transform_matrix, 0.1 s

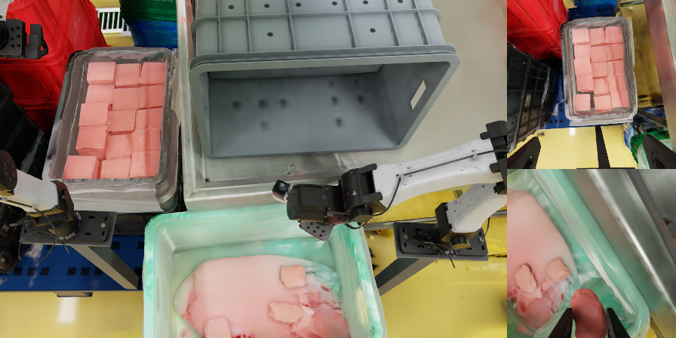R 28 -119 35, 26 24 -94, 89 -43 13, 31. L 270 486 277, 48 1 -88, 1 -100 -1, 95. Camera -317 7 938, 45 0 -89, 3 -100 2
right matrix: 0.368 0.894 0.255 0.028 0.870 -0.428 0.244 -0.119 0.327 0.132 -0.936 0.035; gripper: 0.031
left matrix: 0.877 0.009 0.480 0.270 0.004 -1.000 0.011 0.486 0.480 -0.008 -0.877 0.277; gripper: 0.095

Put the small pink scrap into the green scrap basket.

right matrix: 0.301 0.930 0.210 0.006 0.901 -0.350 0.257 -0.091 0.313 0.111 -0.943 0.013; gripper: 0.024
left matrix: 0.878 0.008 0.479 0.270 0.003 -1.000 0.011 0.486 0.479 -0.008 -0.878 0.277
